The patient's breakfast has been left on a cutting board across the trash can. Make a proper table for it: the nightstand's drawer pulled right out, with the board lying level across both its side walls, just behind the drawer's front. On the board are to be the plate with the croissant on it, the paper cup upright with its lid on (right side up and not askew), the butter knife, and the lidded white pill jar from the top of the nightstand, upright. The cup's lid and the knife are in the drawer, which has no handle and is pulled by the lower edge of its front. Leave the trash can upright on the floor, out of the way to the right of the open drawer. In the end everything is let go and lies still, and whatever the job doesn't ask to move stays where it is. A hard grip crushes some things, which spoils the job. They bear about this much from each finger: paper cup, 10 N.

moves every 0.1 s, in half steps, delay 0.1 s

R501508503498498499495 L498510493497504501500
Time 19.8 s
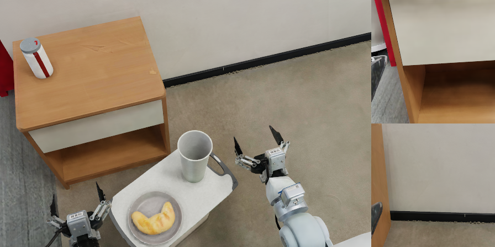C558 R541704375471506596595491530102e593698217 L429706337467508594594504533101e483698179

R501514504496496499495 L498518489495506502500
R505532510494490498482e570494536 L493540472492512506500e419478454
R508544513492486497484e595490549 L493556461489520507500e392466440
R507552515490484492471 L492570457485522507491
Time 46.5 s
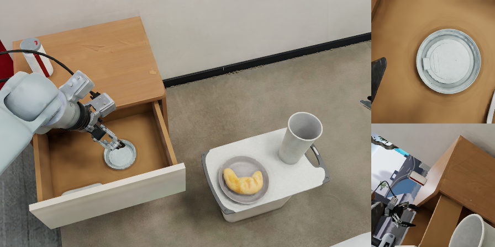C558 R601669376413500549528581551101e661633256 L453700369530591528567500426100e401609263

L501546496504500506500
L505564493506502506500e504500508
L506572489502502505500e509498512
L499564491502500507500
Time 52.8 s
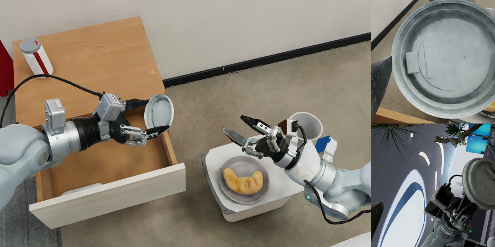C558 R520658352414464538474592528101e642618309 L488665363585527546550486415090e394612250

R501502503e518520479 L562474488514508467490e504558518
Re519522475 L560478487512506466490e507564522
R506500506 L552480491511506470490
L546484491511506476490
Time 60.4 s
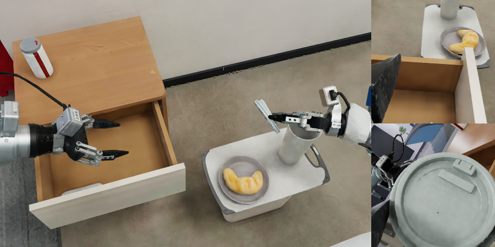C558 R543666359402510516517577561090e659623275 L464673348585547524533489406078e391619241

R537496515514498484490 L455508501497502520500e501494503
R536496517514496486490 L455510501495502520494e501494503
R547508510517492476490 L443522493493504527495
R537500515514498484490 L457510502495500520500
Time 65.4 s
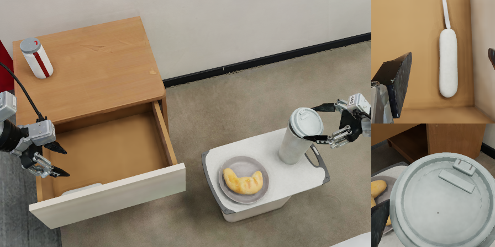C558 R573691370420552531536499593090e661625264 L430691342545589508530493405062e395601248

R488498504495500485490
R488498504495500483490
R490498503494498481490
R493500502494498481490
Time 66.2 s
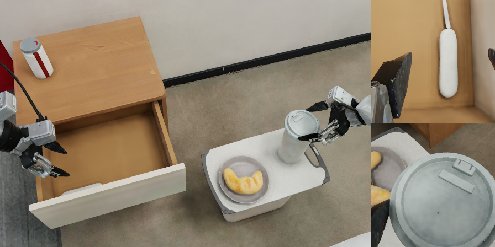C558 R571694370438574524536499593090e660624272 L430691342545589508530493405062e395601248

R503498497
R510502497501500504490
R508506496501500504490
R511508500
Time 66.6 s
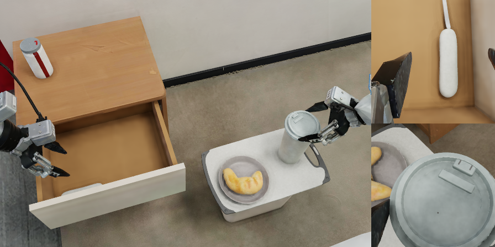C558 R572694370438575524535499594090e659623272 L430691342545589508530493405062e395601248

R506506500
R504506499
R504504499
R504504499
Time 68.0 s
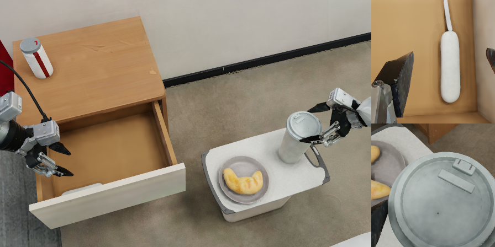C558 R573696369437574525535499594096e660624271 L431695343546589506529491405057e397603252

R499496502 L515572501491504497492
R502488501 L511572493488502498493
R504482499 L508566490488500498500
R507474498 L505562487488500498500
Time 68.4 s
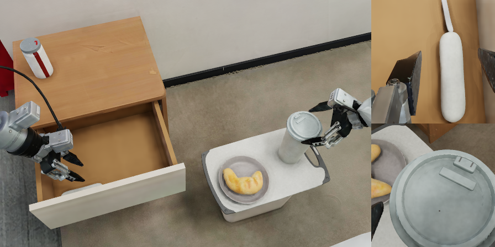C558 R573695369438574524536499593101e660624270 L435708343548588498526484405046e399609260

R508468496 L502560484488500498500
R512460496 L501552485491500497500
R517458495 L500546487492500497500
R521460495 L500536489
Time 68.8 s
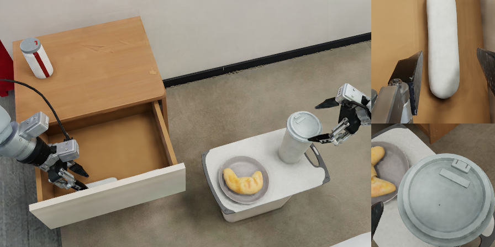C558 R576689368438574524535499594101e660625268 L436719341549587492525477406045e402614265

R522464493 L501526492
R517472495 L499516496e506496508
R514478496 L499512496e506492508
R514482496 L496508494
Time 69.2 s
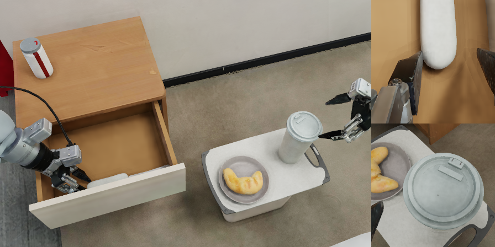C558 R580683367437574524535499594101e661626264 L436723340550586491525476406045e403616267

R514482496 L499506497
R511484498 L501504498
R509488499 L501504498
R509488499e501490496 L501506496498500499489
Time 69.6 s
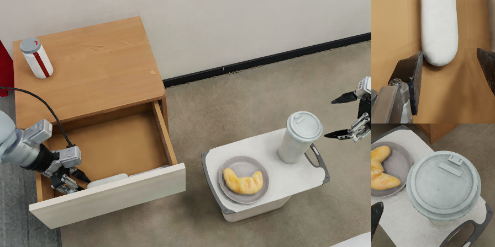C558 R582681365437574524535499594101e661627262 L436724340550586491525476406045e403616267

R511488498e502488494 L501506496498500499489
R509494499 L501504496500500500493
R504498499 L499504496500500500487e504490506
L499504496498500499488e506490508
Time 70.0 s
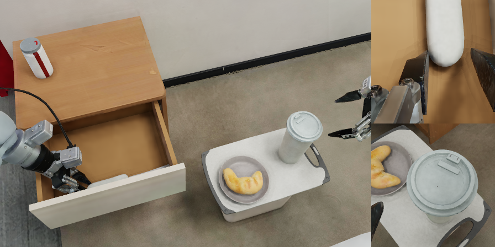C558 R583679365438574525535499593101e661625261 L436725340550586492525476406033e403616267

L497504497497500501487
L499504497499500502490
L499504497500500500490
L499502497500500500490
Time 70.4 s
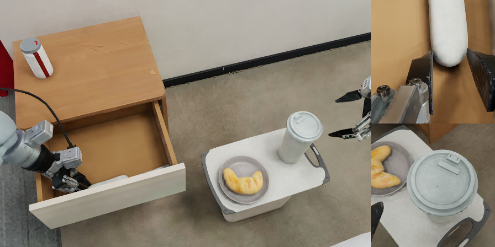C558 R584679365437574525535499594101e661625261 L436725339550586491525476406028e404615268

hold
hold
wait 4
L501502498500500500505
hold
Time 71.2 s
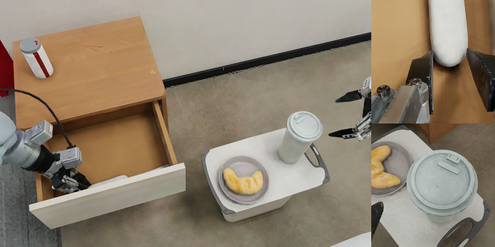C558 R584679365437574525535499594101e661625261 L436725339550586491525476406028e404614268

L501500498500500500514
L501498498500500500505
L508492503500500500512
L513484507500500500507
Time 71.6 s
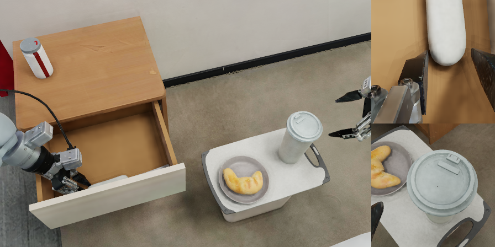C558 R584679365437574525535499594101e661625261 L436725339550586491525476406036e404614268

L525480513500498500509
L536478517501498498505
L550480522
L549484524e514484515
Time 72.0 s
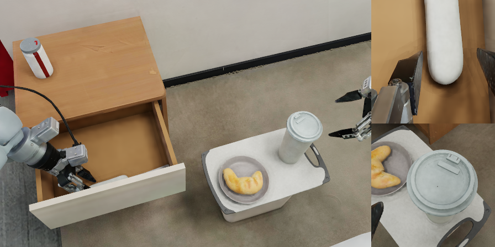C558 R584679365437574525535499594101e661625261 L441723340550586491527475407045e404613269

L534488516502500501500
L524494511
L526498511501498498500
L528498512
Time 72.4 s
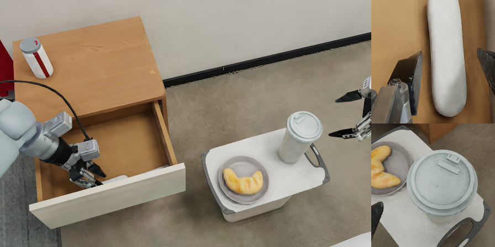C558 R584679365437574525535499594101e661625261 L447722343549587492527476407045e406611271

L521504507
L517506506
L516506503
L509506503
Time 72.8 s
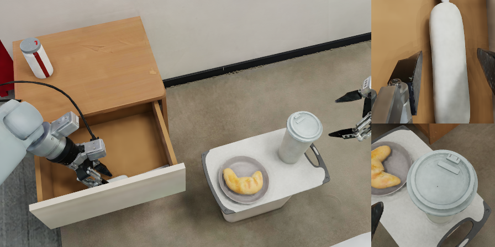C558 R584679365437574525535499594101e661625261 L450723344550586492527475407045e407612272

L506506502
L504506501500498500489
L503502503502498501489
L506500502501500498481
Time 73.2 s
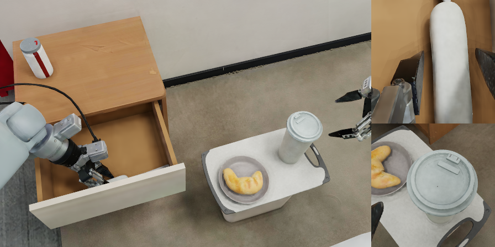C558 R584679365437574525535499594101e661625261 L451725344550586492528476407040e407613273

L504498501501500498486
L501498503500500500486
L503498503500500500488
L503498503500500500489
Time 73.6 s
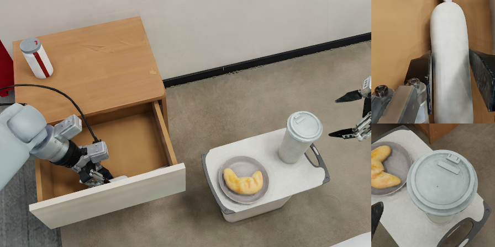C558 R584679365437574525535499594101e661625261 L451725344550586492528475407030e407613273

L501498503500500500489
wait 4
R506502500499504502500 L499494502
R515504501499506502500 L497488503
R530510498497514503491 L492472506504500499490
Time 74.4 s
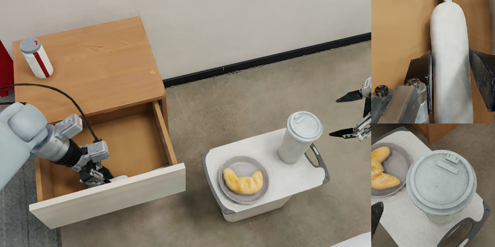C558 R584679365437573526537499593101e661626260 L451725344550586492528475407030e407612273

R541514498496520505491 L487460508506500500490
R548520496495522507483 L485444512508500503490
R549520494495524507488 L488432515509500503490
R537516496496518505493 L492446512509500503490
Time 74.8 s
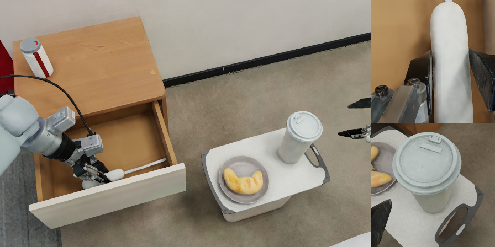C558 R593681365438571533550503587086e661627253 L449716346549587495528479406030e406608270

R531512496499514504488e500488470 L495448509509502503490
R535512498498516506489e498484470 L497438508511502504490
R543516494496518505492 L495428513514500503490
R544516496496520505488 L505428510514500503490e484476462
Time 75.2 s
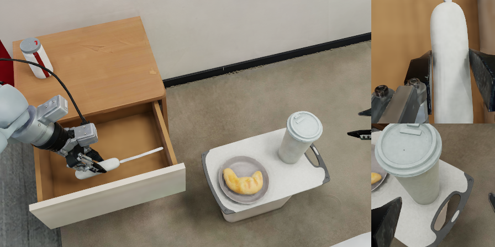C558 R602684365440569540561507579072e661626245 L447702348547588503529488405030e403600263

R546518497496522505490 L512430508513500505490e484478462
R541516498496520505493 L518434509512502502490
R535518498498520506490e496484475 L534446512510502501490
R535522498498520506491e496478475 L548456515508500503490
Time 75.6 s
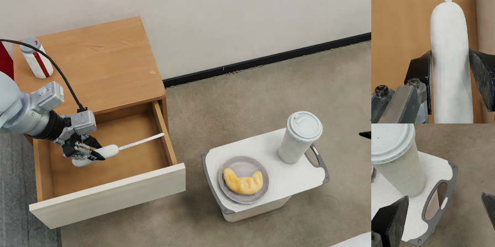C558 R609686365443568547571511570061e660627240 L450691350545589509529495404030e401596258

R526524492497514503494 L545468510
R508526496497512503493 L551482512
R500530500497512503494 L560494517502500501490
R494532498496510505500e501486498 L572496517e512508526
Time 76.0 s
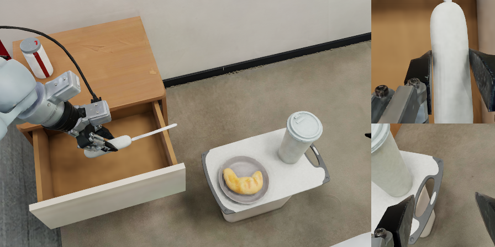C558 R614691365447567552578514561051e660625236 L459686353544589512530498404030e403593260

R488536498498510506500e501482503 L571500515e512512526
R482546496497510503500 L572500517502500501490
R474546495497508503500 L572498517
R479526499 L543498509
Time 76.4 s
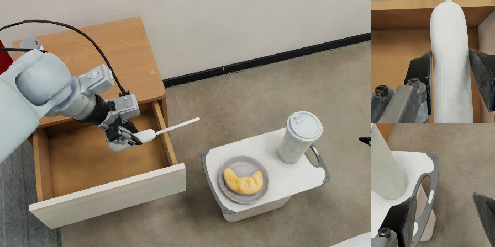C558 R613698365450566556583517554049e660623236 L474686357543589513530499405030e407594266

R478524501497504501495 L543500509
R480530503499508502495 L556502516
R473540499499508504500e504494514 L574500518
R479526499e504490514 L540500512
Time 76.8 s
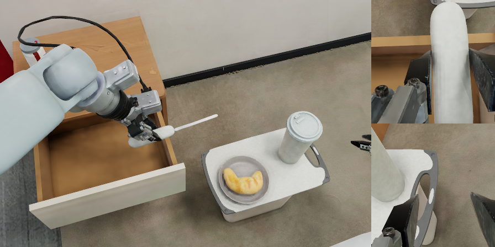C558 R610704366452565559585519549045e660624237 L485685360543589512529499404030e411594272

R480528495497504503500 L540498514500498500490e527484520
R480534502499508504500 L554500521e536482530
R473542499497508503500 L567498520
R479524499 L536498513
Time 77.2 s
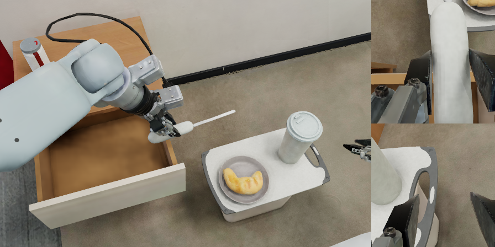C558 R608710366455565561588521543044e660623239 L496685363543589512530499405030e418593278

R479524499499504502495 L540500514
R480532503499508504495 L554502521502498501490e539488527
R471542498496508505500 L572500519e550484533
R475538500499508504500 L560512521
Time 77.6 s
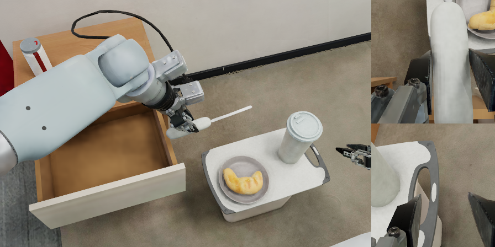C558 R605716367457565563590523538040e661624242 L508685366544589513530499405030e425592283

R475536498499508504500 L557524525
R479530499497506501500 L551526518
R481520500 L541538515
R485510501499500502500e500510506 L536550517502498501490
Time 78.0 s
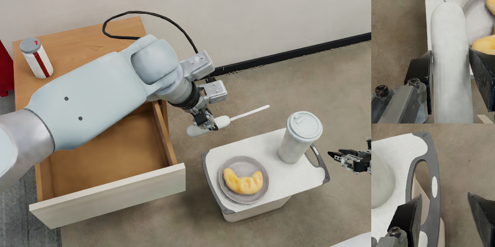C558 R602723367460565565591525532040e661625246 L519690369543589513530500405030e433594290

R489510500e499512502 L536556513e534524525
R496506501 L521532505e522508514
L508526507
L509528512
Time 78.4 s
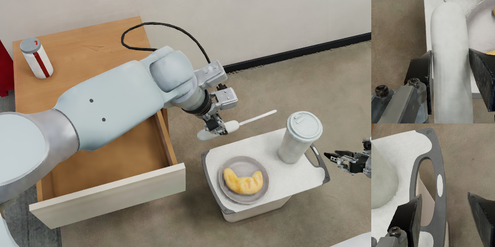C558 R601724367459565564591526532040e661627247 L525698371543589514531500405030e439598294

L515534505
L511528506
L506520506
L504516506
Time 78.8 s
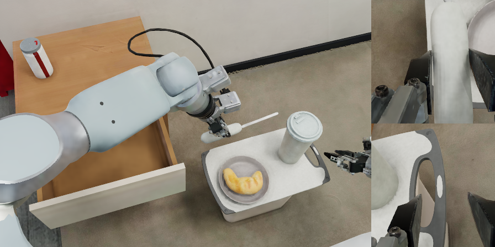C558 R601724367459565565591526532040e661627247 L528703372543589514531500405030e441602296

L504514506
L505514504
L505514504
L504516506
